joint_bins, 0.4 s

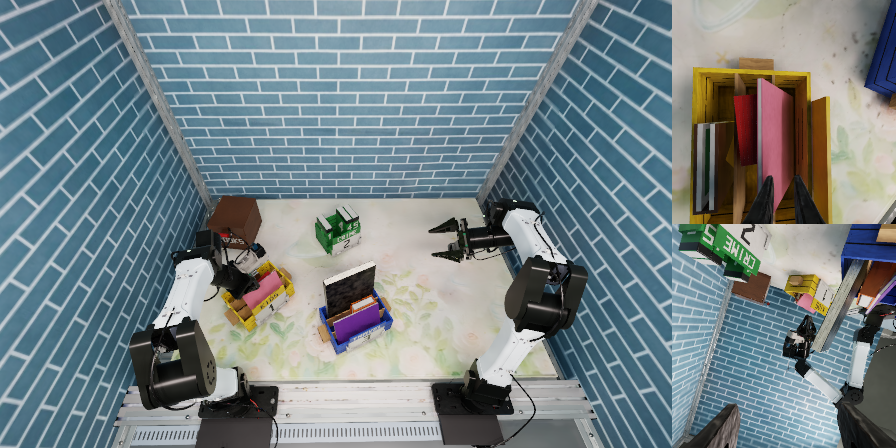R joints -12 108 93 -92 -69 52, 341 -224 255, 12 93 -35, -94 0 -34, 64. L joints 13 81 60 -60 28 53, 277 289 136, 25 -42 -87, -69 -71 14, 15. Camera -130 60 895, 65 -1 -76, -1 -100 1

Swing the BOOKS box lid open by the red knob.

128 128 128 128 128 128 178 127 128 127 129 128 127 42
